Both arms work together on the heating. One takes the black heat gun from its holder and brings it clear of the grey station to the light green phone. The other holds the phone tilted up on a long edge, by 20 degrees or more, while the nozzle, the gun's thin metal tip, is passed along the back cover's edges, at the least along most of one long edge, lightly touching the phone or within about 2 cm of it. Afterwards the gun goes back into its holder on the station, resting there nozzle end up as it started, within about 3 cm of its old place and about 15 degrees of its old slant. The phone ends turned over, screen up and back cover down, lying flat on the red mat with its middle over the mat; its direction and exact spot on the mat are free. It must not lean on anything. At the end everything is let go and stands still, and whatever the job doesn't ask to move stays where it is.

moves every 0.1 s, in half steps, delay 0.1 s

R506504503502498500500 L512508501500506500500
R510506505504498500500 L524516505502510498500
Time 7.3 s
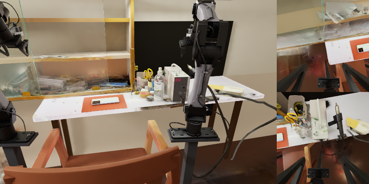C523 R572549479499588547600499504092 L349546469496586550600501505092

R519512512508494501500 L547532509504520498500
R524510519516490504500 L567534511510530497500
R520506520518488504500 L567522511514530498500
R521502526526484503500 L569516516519532496500
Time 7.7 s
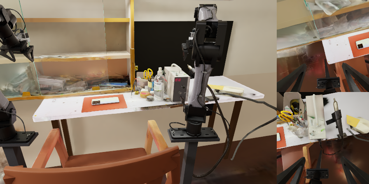C523 R577555480498589546600501503092 L356555469503588547600500494092

R523498531530480503500 L574518522521536496500
R527498531532480503500 L576524520519538496500
R528498535534476504500 L578524523519540494500
R528500539536474502500 L580522525521540494500
